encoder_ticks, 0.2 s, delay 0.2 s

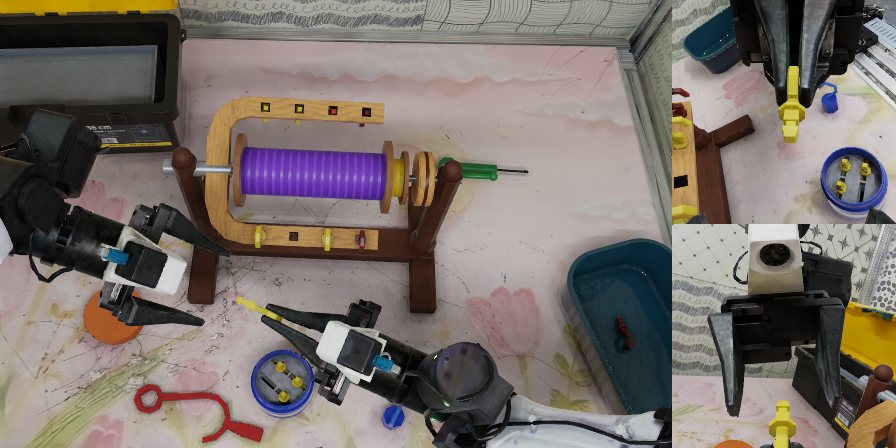R joints 53 80 16 75 -15 -12, 187 19 229, 37 91 18, 88 -40 24, 5. L joints -15 85 70 -69 63 104, 223 94 225, -19 -88 -43, -89 34 -30, 66. Camera -3 -11 843, 43 -4 -90, -1 -100 4
2654,2954,2232,2900,1881,1907,5,1875,3019,2847,1258,2763,3234,66

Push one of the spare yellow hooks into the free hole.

2740,2776,2338,2443,2136,2010,0,1902,2929,2743,1429,2741,3304,66
